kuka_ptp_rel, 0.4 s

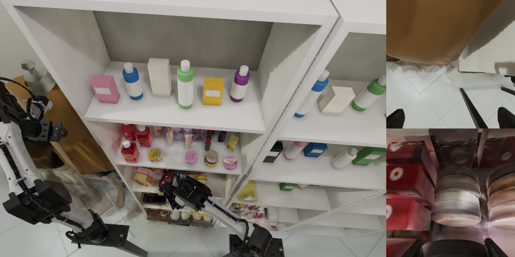R joints 59 182 99 28 36 47, 343 59 62, 74 9 -66, 4 -100 -8, 61. L joints 41 91 110 -88 19 37, 278 477 662, 47 -2 -88, -1 -100 2, 94. Camera -110 -46 1315, 57 2 -82, 7 -100 2

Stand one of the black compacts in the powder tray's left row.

R: PTP_REL {A1 -0.08, A2 3.42, A3 3.17, A4 4.54, A5 1.96, A6 -3.55}
R: GRIP(58.5)
